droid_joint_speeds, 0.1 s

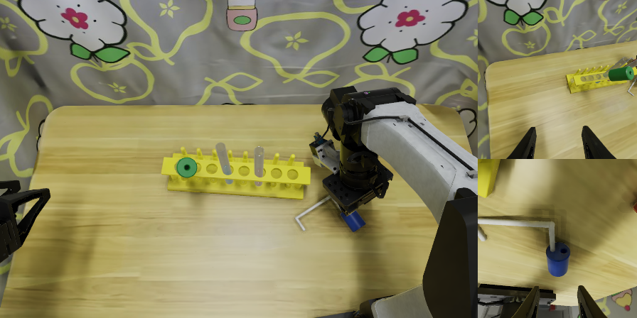R joints 1 97 63 -74 9 -20, 218 -253 73, -29 -16 -94, 38 -92 4, 40. L joints 31 64 69 -69 44 42, 256 248 271, 64 -42 -64, -43 -89 16, 49. Camera 76 -9 712, 39 -6 -92, -15 -99 0

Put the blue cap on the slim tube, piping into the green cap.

[-0.16, 0.06, -0.14, 0.14, -0.11, -0.22, 0.35, 0.00, 0.00, 0.00, 0.00, 0.00, 0.00, 0.47]
